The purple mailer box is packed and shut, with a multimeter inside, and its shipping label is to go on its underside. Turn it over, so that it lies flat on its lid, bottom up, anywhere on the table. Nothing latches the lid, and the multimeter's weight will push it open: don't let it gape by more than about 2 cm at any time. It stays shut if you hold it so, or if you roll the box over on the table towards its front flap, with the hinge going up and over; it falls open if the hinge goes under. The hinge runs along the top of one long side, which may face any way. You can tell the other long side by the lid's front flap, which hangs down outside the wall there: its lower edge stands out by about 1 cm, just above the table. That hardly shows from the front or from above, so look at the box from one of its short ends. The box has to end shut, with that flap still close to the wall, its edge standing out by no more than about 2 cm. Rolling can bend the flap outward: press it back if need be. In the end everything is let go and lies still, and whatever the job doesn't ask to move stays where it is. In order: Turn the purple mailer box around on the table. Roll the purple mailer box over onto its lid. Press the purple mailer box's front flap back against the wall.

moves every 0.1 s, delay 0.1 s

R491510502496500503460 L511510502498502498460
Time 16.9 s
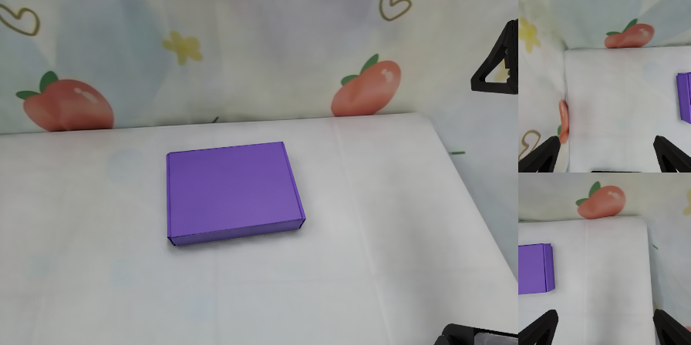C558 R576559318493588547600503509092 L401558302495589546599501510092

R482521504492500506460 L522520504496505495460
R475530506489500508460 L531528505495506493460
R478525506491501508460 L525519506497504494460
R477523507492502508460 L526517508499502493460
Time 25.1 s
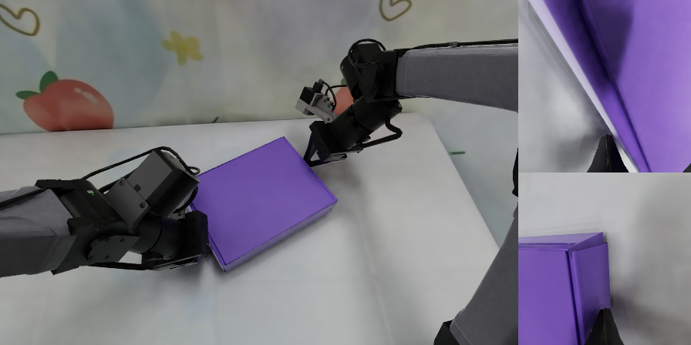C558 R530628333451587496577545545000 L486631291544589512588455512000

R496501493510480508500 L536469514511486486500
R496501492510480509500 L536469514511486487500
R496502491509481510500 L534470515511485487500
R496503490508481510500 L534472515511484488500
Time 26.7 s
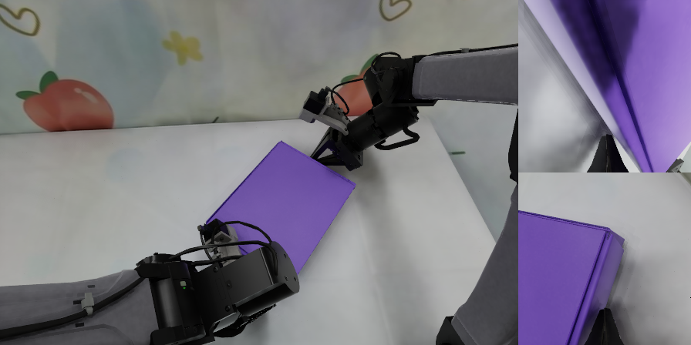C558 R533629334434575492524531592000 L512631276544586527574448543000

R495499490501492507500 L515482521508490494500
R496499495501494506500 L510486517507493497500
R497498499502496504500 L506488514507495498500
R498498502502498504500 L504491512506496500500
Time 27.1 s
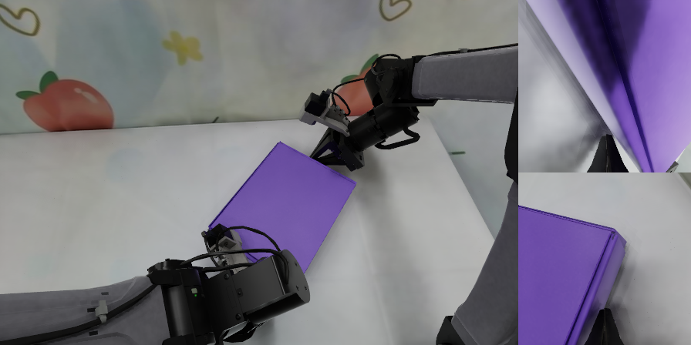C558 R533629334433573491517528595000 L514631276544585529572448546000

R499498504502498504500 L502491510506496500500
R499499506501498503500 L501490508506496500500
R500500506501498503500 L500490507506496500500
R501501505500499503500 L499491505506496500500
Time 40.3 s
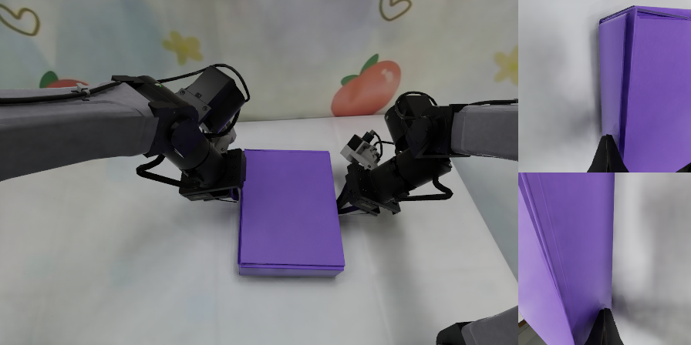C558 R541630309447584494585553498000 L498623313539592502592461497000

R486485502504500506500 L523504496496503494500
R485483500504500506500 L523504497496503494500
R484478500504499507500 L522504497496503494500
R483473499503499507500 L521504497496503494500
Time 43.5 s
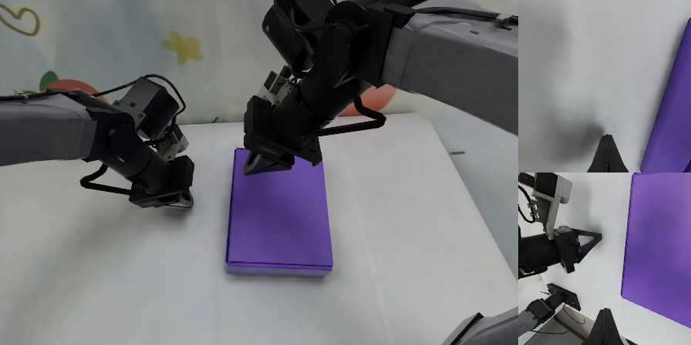C558 R500596308450586492587550497000 L476630313541591500591459504000

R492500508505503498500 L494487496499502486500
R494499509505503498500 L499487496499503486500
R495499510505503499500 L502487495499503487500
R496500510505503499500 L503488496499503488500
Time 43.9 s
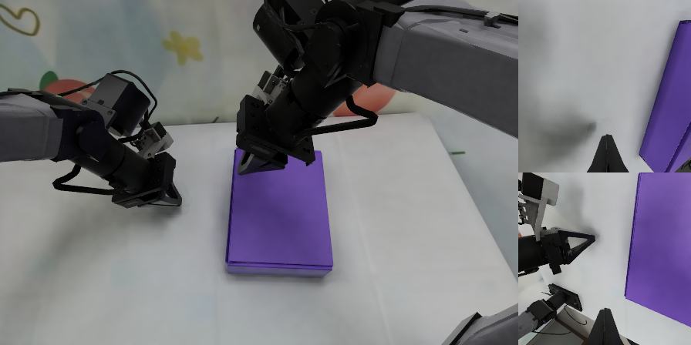C558 R499595308450586492587550497000 L472627313550587501587450505000

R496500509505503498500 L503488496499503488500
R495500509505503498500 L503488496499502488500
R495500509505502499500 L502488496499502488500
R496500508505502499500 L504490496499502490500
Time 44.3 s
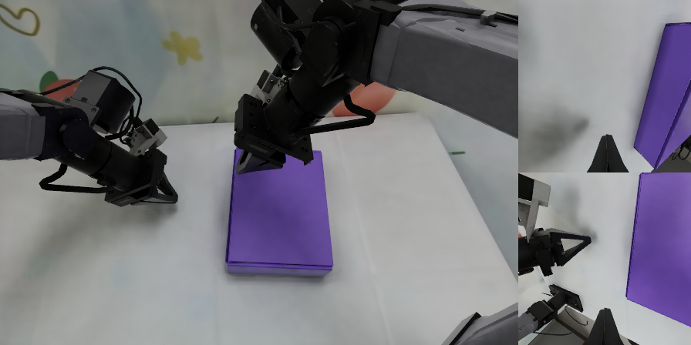C558 R498595308450586492587550496000 L470625313556583501583444505000

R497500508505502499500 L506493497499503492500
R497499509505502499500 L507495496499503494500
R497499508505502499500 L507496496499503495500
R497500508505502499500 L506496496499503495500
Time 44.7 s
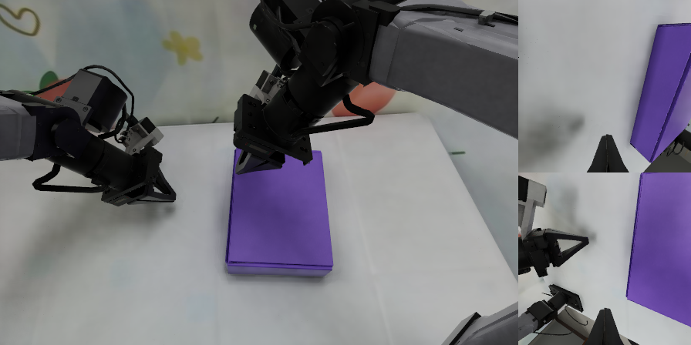C558 R498595308450586492587550496000 L470624313559581501581441505000

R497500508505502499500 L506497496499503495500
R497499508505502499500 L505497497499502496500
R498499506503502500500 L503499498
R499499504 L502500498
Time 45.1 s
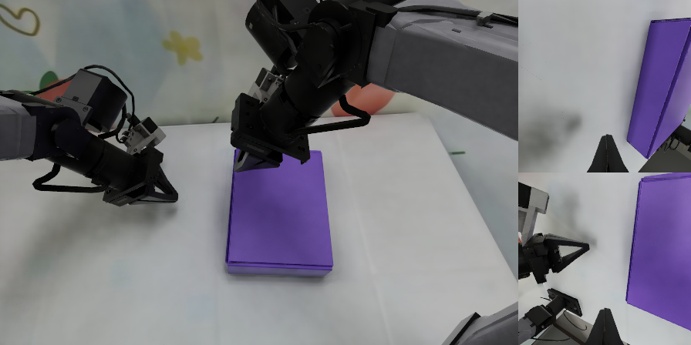C558 R497596309452587495587548497000 L471623312562579500579438504000

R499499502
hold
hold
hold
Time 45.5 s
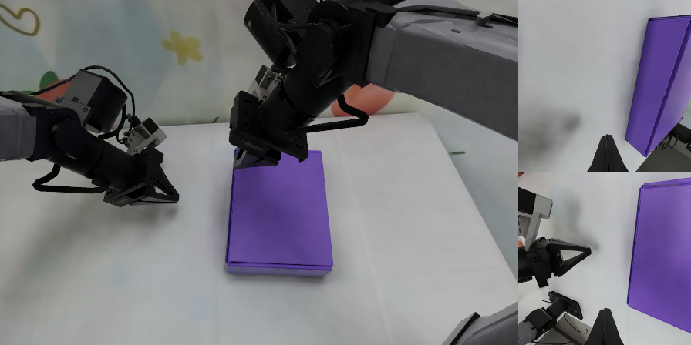C558 R497596310451587497587549496000 L471623312563578499578437504000

hold
R515504499500499503500 L504502500500500500500
R529509500499499506500 L509504500500501498500
R534511497499498507500 L511504500
R538506496500497509500 L513506500499501498500
R534501494502495512500 L516508499498501498500
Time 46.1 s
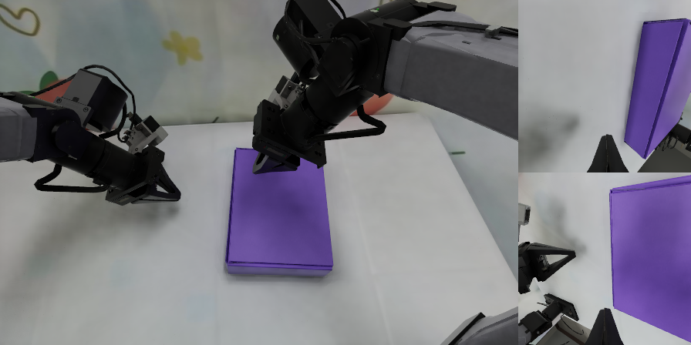C558 R506601312451587496587549492000 L472622313564577501577436502000

R529500492502494512500 L515509499497500498500
R531503492502495512500 L515512499496500498500
R531506491502495512500 L515513499495500498500
R529506490502495511500 L515513498495500498500
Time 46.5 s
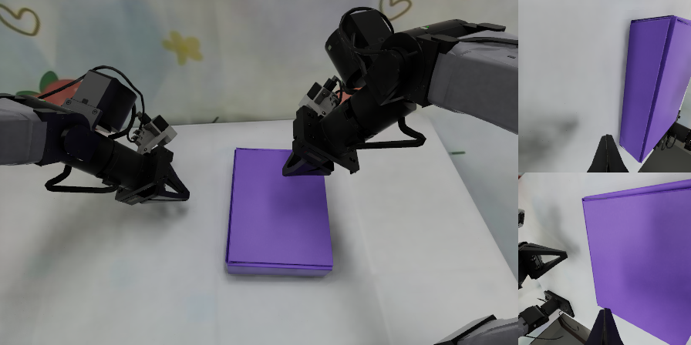C558 R517604312445584497583555492000 L476622313566575501575434499000

R530507491503495512500 L516513499496500498500
R529508490504495513500 L517511500497500498500
R527508489504495512500 L515512500496499498500
R525510488504495513500 L515512500496499498500
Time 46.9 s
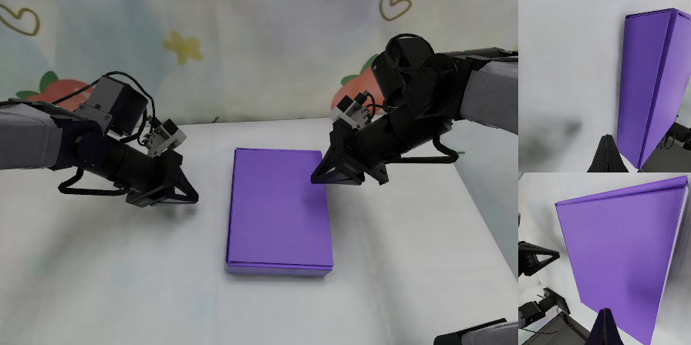C558 R529609312440580498580560491000 L480624312568574499574432498000

R520509489505495513500 L515512500496499498500
R518510488504495513500 L514512500496500498500
R511507489503495512500 L512511500496500498500
R506508489502495512500 L510510500496499498500
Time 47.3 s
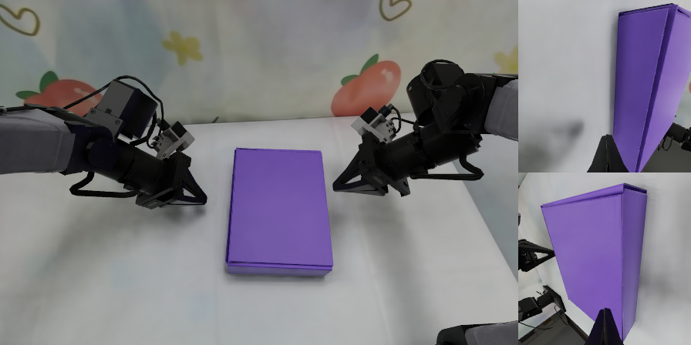C558 R539613312435576501575565493000 L484625312569572498572431498000

R503511488501496513500 L510509501497499498500
R502512487500497512500 L510509500497500498500
R500510488500498512500 L508510499496500499500
R498507490500498511500 L507511498496500499500
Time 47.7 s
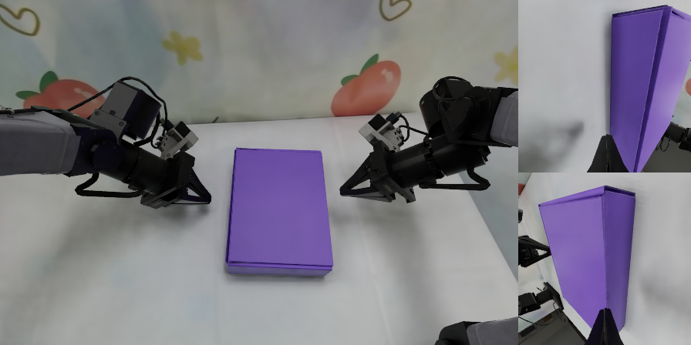C558 R542617312430572502572570496000 L485625313571570499570429497000

R498506490500498511500 L507510499496499499500
R498506489499498511500 L507510499496500499500
R499506489499499511500 L507511498496500499500
R497505489498499510500 L506511498496500500500
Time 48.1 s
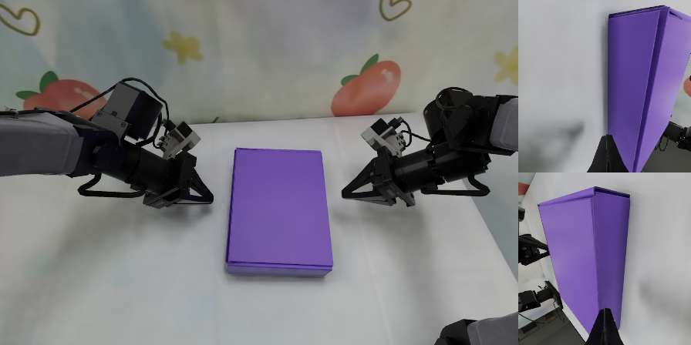C558 R543619312427568503568573498000 L486625313572569498569428497000

R496502489498499509500 L505510498496499500500
R494499489498499508500 L505510498496499500500
R494498488498499507500 L504510498496499500500
R494499488497499507500 L504510497496499501500
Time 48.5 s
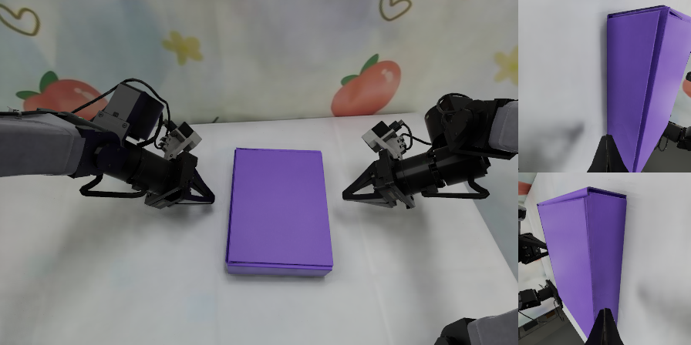C558 R544620312426567503567574499000 L487626313573569498569427497000

R494499488497500507500 L503509497496500501500
R495498490497500506500 L501505499
R497498493498500504500
R498497496 L500499502
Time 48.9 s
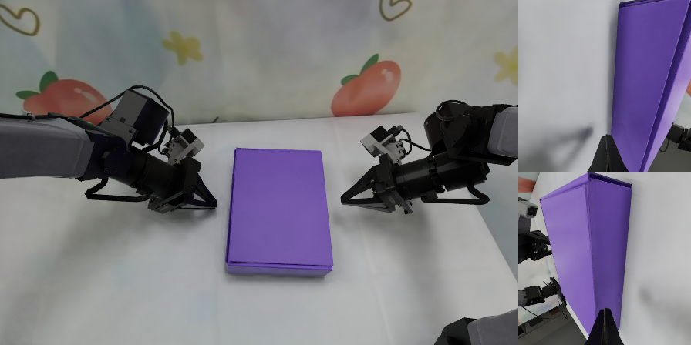C558 R543620310423564502564577498000 L488628312572569496569428500000

R499499496 L500498502
R499500496 L500498502
R500500497 L500498502
L500498502
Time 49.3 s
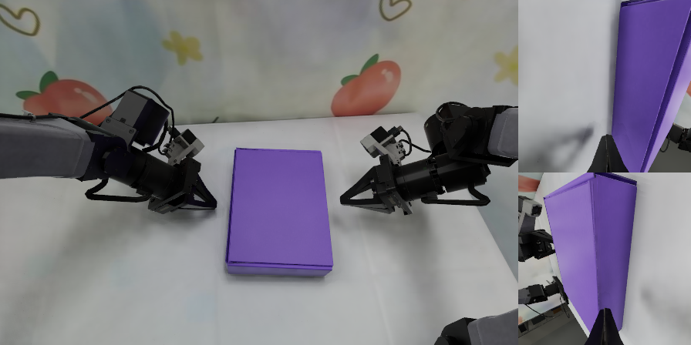C558 R542620309422562502562578498000 L488629312572569496569428500000

L501498502
L501498501
hold
hold
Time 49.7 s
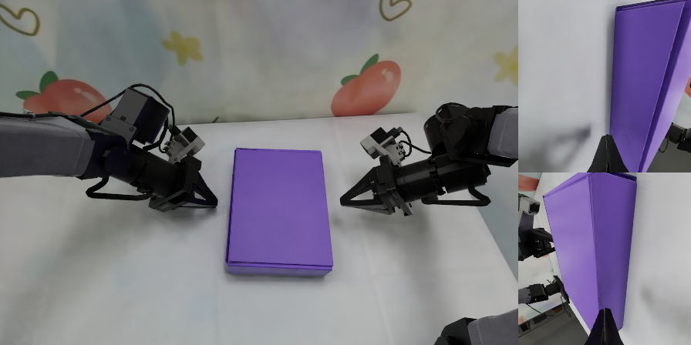C558 R542620309422562501562578497000 L488628313572569496569428500000

hold
hold
R500510500 L500500498
R499520500500501500500 L501500497
R497526500 L504499498
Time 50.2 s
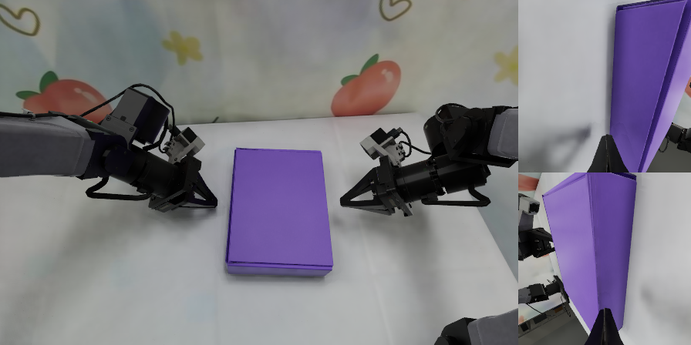C558 R542621308422562501562578497000 L488628312572569496569428500000

R495528504 L506499498
R492521508503501499500 L509499498
R490515511504501499500 L511499500
R487509510504500500500 L513499501
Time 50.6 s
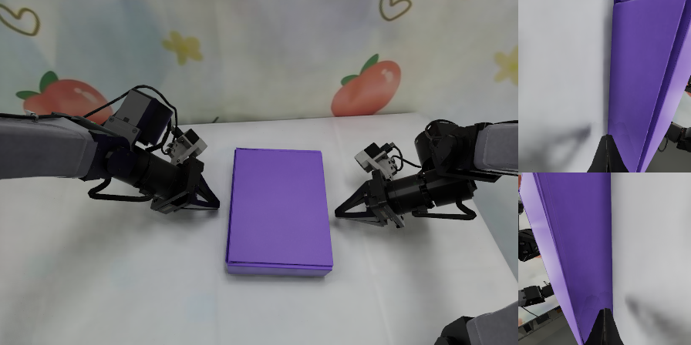C558 R541628307422562500562578495000 L489628311572569495569428500000

R486505509 L515500502
R485501507502501502500 L515500501502500499500
R485498505501501503500 L516499503503500498500
R487495505502500504500 L514497504504500497500
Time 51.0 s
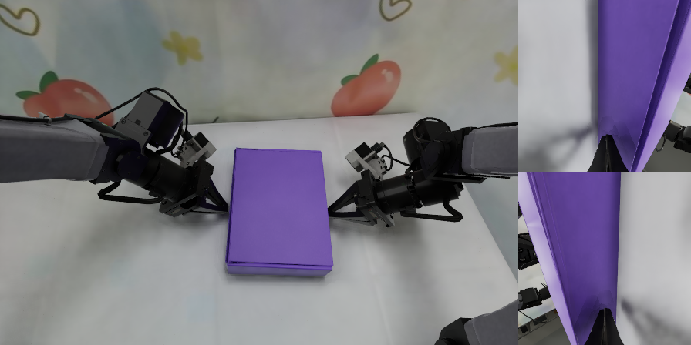C558 R538629307422562500562578496000 L493628309572569492569428501000

R489493506503500505500 L512496505505500497500
R490491506503500505500 L510495505505501497500
R489489506503499506500 L511495505505501496500
R488486505503499507500 L510495505505501497500
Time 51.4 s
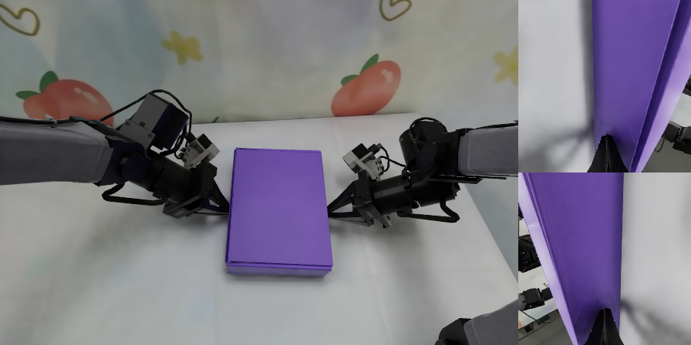C558 R537629307421562500562579494000 L494628309572569492569427502000

R487483504503499507500 L510495505505501497500
R487483504503499507500 L510495505505501497500
R486480505504499507500 L509495505506501497500
R485477505504498507500 L509495505506502498500
R485475506505498507500 L508495505506502498500
